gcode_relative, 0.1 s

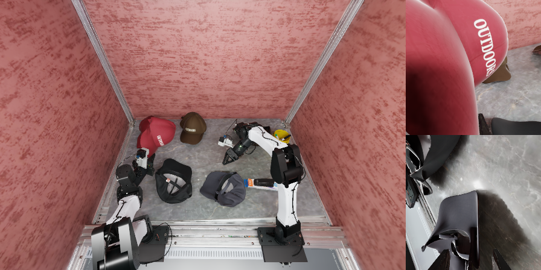R 329 -73 118, -32 58 -75, 59 -49 -64, 38. L 322 307 184, 94 -30 -15, -31 -95 -7, 8. Camera -117 60 890, 63 -1 -77, 1 -100 1

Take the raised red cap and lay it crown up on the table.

T1 G91 G1 X0.8 Y-1.4 Z-4.7 A1.2 B2.6 C-2.1 S38.8
T2 G91 G1 X-2.4 Y7.1 Z-2.3 A-3.2 B1.9 C1.4 S0.0
